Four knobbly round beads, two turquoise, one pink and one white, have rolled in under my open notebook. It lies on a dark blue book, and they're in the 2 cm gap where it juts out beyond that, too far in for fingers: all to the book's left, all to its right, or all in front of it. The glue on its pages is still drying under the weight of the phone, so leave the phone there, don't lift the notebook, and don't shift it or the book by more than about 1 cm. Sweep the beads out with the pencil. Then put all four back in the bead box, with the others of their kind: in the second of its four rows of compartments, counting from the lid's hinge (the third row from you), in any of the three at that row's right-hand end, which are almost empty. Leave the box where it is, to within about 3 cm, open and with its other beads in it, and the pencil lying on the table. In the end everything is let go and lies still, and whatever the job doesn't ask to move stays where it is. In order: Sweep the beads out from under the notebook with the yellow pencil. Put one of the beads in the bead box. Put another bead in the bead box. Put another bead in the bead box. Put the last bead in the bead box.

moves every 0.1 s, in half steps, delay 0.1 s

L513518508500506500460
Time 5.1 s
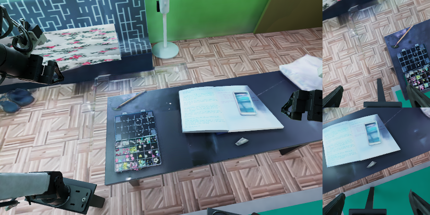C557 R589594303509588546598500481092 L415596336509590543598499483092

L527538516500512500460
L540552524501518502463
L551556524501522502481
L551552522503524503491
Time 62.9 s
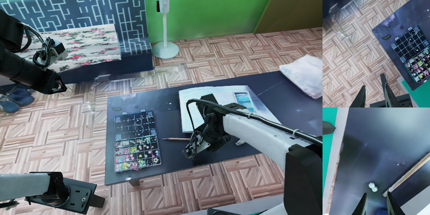C557 R542663309498600506443493582027 L421606334518593533590498456026

R498496505
R498496505
R498496505
R498496505
R498496505
R499496504
R499498504
hold
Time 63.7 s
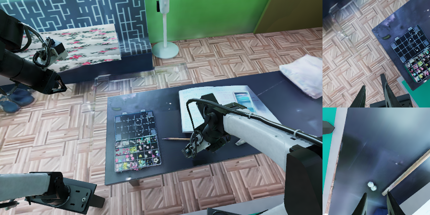C557 R542663309497600507443493582027 L421606334518593533590498456026

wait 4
R503512497496500499500
R506520494493500498500
R505528492490500497500
R507532491488500496500
R509536490488500496500
R510534492490500495500
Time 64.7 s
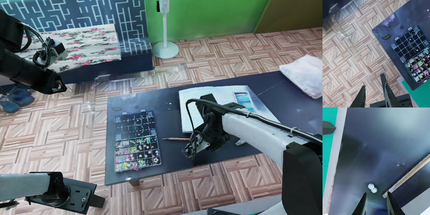C557 R542664309498600505443495582027 L421606334518593533590498456026

R510532492490500497500
R511534490488502496500
R511530490490502495500
R509524490492500496500
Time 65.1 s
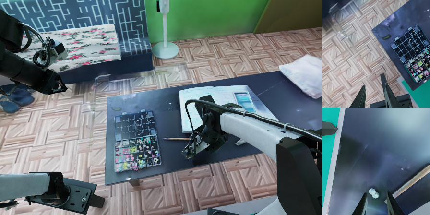C557 R542667308499600502443497582027 L421606334518593533590498456026

R510518492493500498500
R510518492493500498500
R510518492493500498500
R508518493493500498500
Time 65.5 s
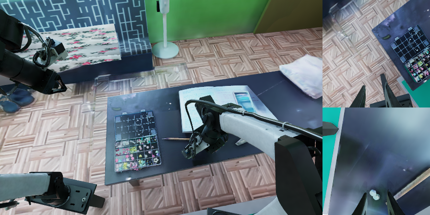C557 R543668308499600502444498583027 L421606334518593533590498456026

R505516492
R504510494
R502506495
R501504496
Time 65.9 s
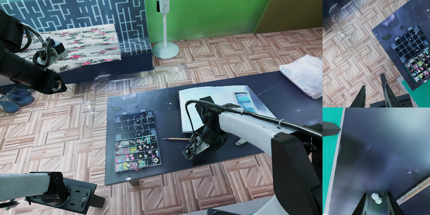C557 R543669308500600500444500583027 L421606334518593533590498456026

R501504496
R501504496
R501502496
R501502496
R501502496
R501502496
R501502496
R501502496
R501502496
R501502496499500498483
R501502496499500498483
R501502496499500498492
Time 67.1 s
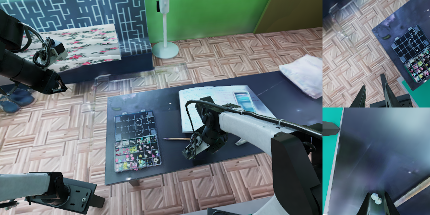C557 R543669308500600500444500583014 L421606334518593533590498456026

R501502496
R501502496
R501502496
R503502497499500498490
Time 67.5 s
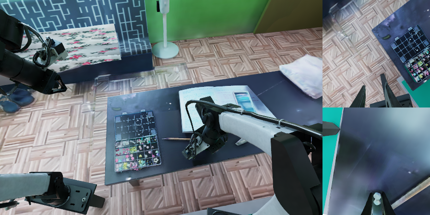C557 R543669308499600500444500583010 L421606334518593533590498456026

R503502497499500498490
R503502497499500498492
R503502497499500498492
R504502499500500500492
hold
R501502497
R501502496
R501502496
R501502497
R503502497
hold
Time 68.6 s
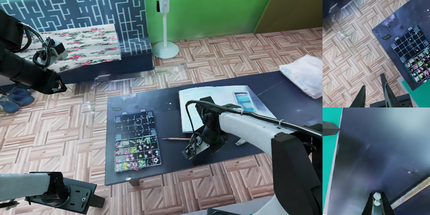C557 R543669308499600501444499583009 L421606334518593533590498456026

hold
R498478507507500502492
R495454515517500505492
R472432517516508503492
R448412521513516502492
R421422529514524503492
R404436539517528505492
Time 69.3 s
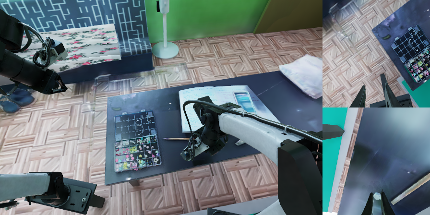C557 R540664305501600499446501584009 L421606334518593533590498456026

R407452531512530504492
R406468528508532504492
R405476526506532504492
R404476524506530504492
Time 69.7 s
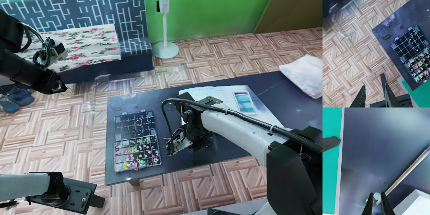C557 R526660306501600501455500589009 L421606334518593533590498456026

R404474522508530504492
R399474522506532504492
R401476521506530506492
R401480519506530506492
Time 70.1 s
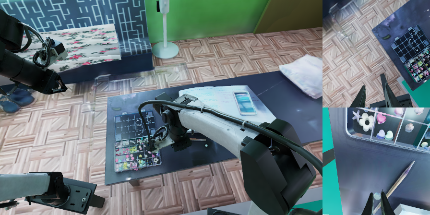C557 R513660307503600499465502594009 L421606334518593533590498456026

R403482514506530506492
R407484513505528507492
R430484513505522507492
R439484514505520509492
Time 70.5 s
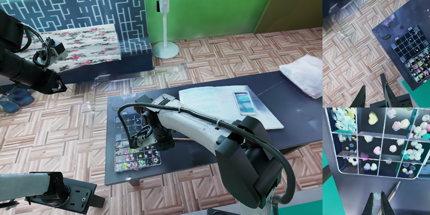C557 R501660306504600498476503597009 L421606334518593533590498456026

R443482512505516509492
R442482510505512509492
R455490510505510509492
R469494513505508509492
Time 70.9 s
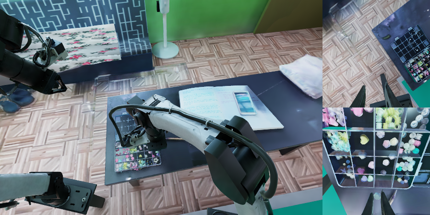C557 R496661306504600498482502598009 L421606334518593533590498456026

R478496516503506509492
R481500518503504509492
R485504516503504508492
R487508511502504506492
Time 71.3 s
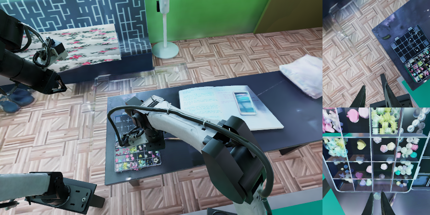C557 R494662307503600499484501599009 L421606334518593533590498456026

R490508508500504506492
R490504508500504506492
R488498509500504506492
R487496511502504506492
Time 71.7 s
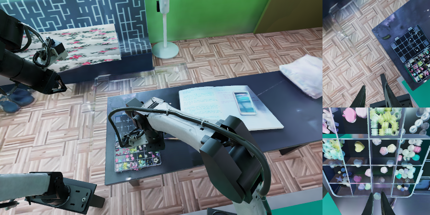C557 R494664307503600499484501599009 L421606334518593533590498456026

R487494511502504506492
R487494511502504506492
R489494510502504506492
R489492510
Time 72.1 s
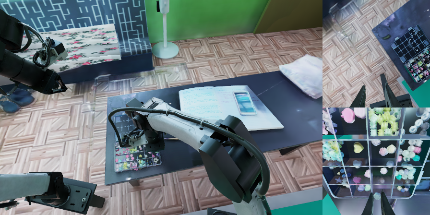C557 R494665307503600499485501599009 L421606334518593533590498456026

R491492510
R492492507
R494492506
R497494503
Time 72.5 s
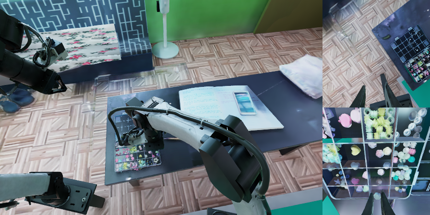C557 R493664307502600500486501599009 L421606334518593533590498456026

R497496503
hold
hold
hold
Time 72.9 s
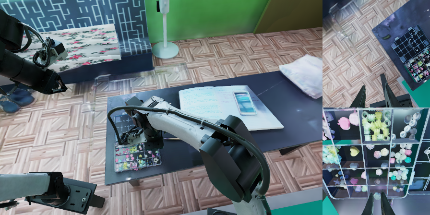C557 R493664308501600500486500599009 L421606334518593533590498456026

hold
R502500499500498500514
R502500499500498500506
hold
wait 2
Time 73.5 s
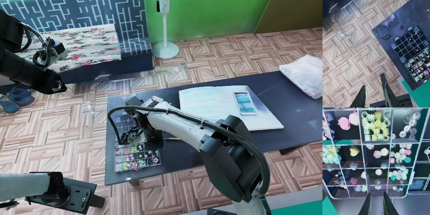C557 R493664308501600500486500599015 L421606334518593533590498456026

hold
hold
R498476501
R495450504
R510430505
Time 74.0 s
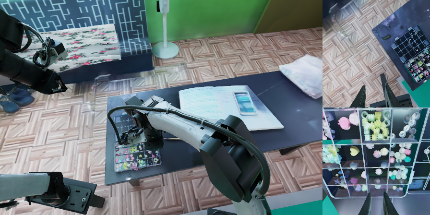C557 R493662308501600500486500599015 L421606334518593533590498456026

R527426505
R558442500503502503507
R573448503506504506507
R580466497506504504500
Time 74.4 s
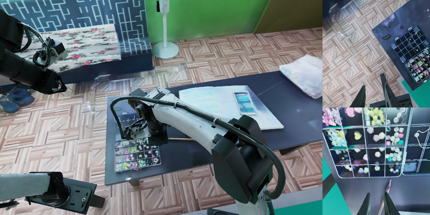C557 R499655309502600499489501599020 L421606334518593533590498456026

R582488496505502502500
R583500493503502501500
R584504491502502499500
R585502493504502501500
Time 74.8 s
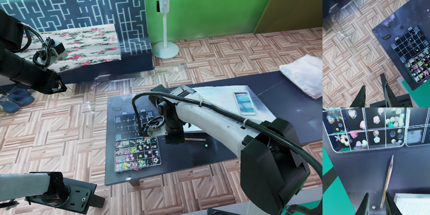C557 R512654310500600501494499600021 L421606334518593533590498456026

R585502493505502502500
R582502492
R583508493504500501500
R580512492504500501500
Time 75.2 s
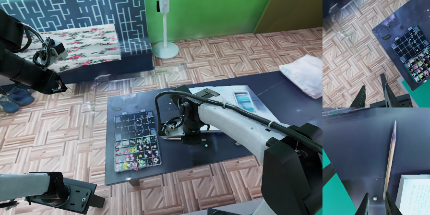C557 R526656310499600503498497600021 L421606334518593533590498456026

R575512490
R552504490502498499500
R536510493
R530516494504498501500
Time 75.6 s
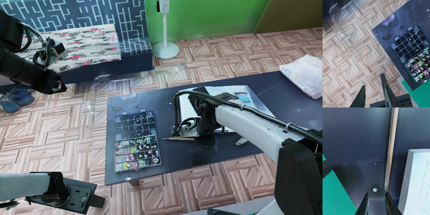C557 R537659311499600504501496600021 L421606334518593533590498456026

R531518491
R528514490
R521510493
R516508492502498499500
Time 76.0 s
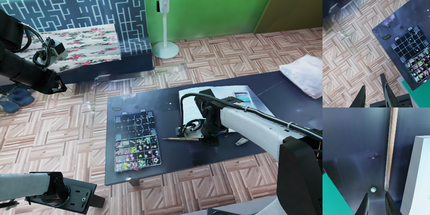C557 R542662312499600505502495600021 L421606334518593533590498456026

R516508490
R516508490
R518510491500500500500
R516510490
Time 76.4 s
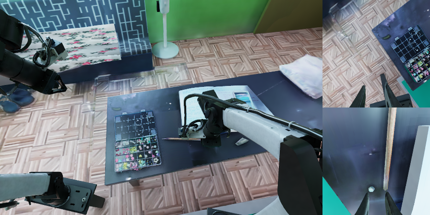C557 R544664312499600506502494600021 L421606334518593533590498456026

R510506488
R503504486
R502502487
R502502487
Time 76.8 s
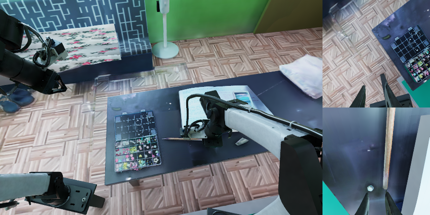C557 R545665312499600506503494600021 L421606334518593533590498456026

R502502487
R501500491
R499496496
R498494501
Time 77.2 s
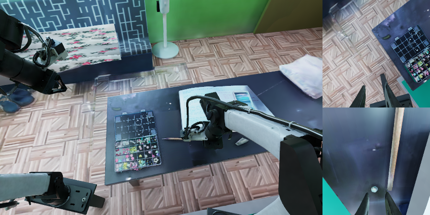C557 R546666311499600505502495600021 L421606334518593533590498456026

R498496501
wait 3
R501508497497500499500
R502514495496500499500
R504518492493500498500
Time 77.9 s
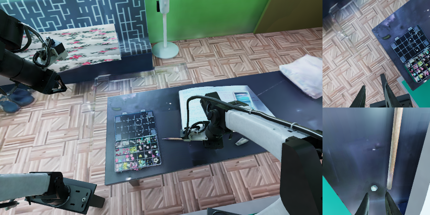C557 R546665311499600506502494600021 L421606334518593533590498456026

R505522490490500497500
R505526490489500498500
R506532487486500497500
R506532487486500497500
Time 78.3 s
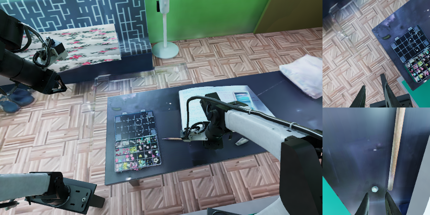C557 R546666310499600505502495600022 L421606334518593533590498456026

R505526490490500497500
R505520492493502498500
R505518492493502498500
R504516494493502498500
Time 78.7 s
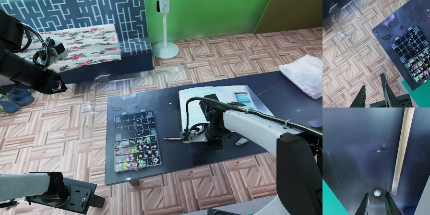C557 R546668310499600503502497600022 L421606334518593533590498456026

R505516496493502498500
R505516496493502498500
R503512497495502498500
R502506499
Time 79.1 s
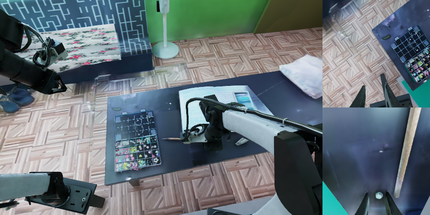C557 R546669309500600501502499600022 L421606334518593533590498456026

hold
hold
R500502500497500499488
R501502502500500500488
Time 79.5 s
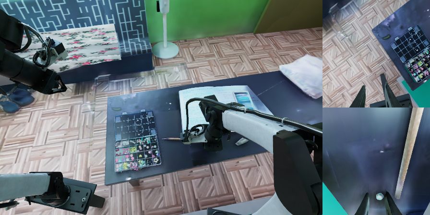C557 R546669309500600500502500600019 L421606334518593533590498456026

R501502502500500500494
hold
hold
hold
R502502499500500500490
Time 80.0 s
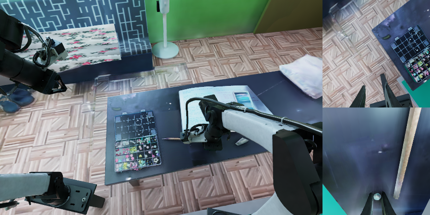C557 R546669309500600500502500600011 L421606334518593533590498456026

R502502499500500500490
R501502497497500499491
R501502497497500499491
R500502500500500500491
R499478509510500503491
R497454516517500505491
R475432513514498503491
R449412512514494503491
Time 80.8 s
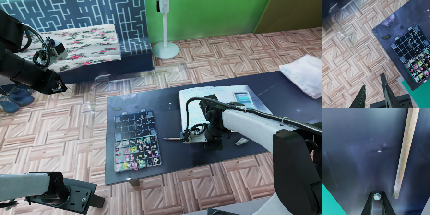C557 R546668309500600500502500600011 L421606334518593533590498456026

R421420518514492503491
R403434520517492505491
R407450514514496503491
R410464509510498503491
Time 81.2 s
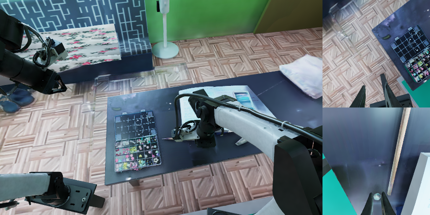C557 R536661309499600502496498600011 L421606334518593533590498456026

R409476507506498500491
R410480505504498501491
R408478506504498501491
R407476506507498502491
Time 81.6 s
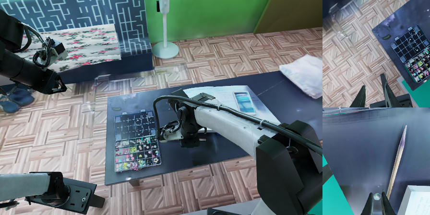C557 R522660309500600500493500600011 L421606334518593533590498456026

R408476506507498502491
R407478502507498502491
R405478502505498502491
R407478502505496502491
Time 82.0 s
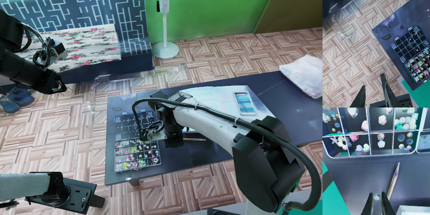C557 R508660309501600499489501599011 L421606334518593533590498456026

R406482498505496502491
R409484495505496502491
R413486493505496502491
R437484497506498504491
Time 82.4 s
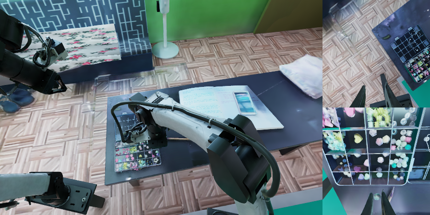C557 R495660308502600498486502599011 L421606334518593533590498456026

R446482498506500504491
R453480498506500504491
R452480496506498504491
R464490496506498504491
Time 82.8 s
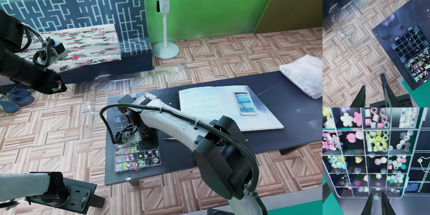C557 R488661307502600498485502599011 L421606334518593533590498456026

R477494502506500504491
R487496505506502504491
R489498506506502504491
R491502505505502502491
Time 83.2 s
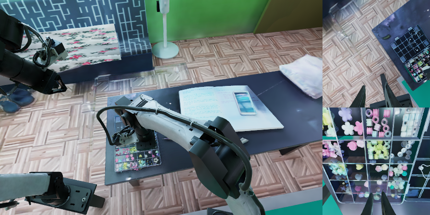C557 R486662307502600498485502599011 L421606334518593533590498456026

R496508501
R500510500
R499504498
R499496496
